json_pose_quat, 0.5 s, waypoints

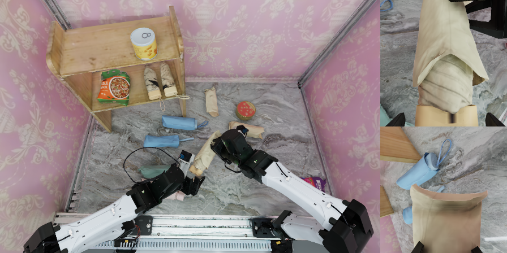R 303 -48 149, 53 40 -75, -39 -66 -64, 36. L 189 36 134, 46 -63 -63, -52 -76 39, 81. Camera 29 52 894, 43 0 -90, 1 -100 0
{"right": {"position": [0.303, -0.048, 0.149], "rotation": [0.291, -0.888, 0.289, -0.206], "gripper": 0.036}, "left": {"position": [0.189, 0.036, 0.134], "rotation": [0.290, 0.881, -0.190, 0.321], "gripper": 0.081}}

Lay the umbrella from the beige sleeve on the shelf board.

{"right": {"rotation": [0.288, -0.890, 0.291, -0.201], "gripper": 0.026}, "left": {"position": [0.188, 0.035, 0.135], "rotation": [0.292, 0.880, -0.188, 0.322], "gripper": 0.036}}
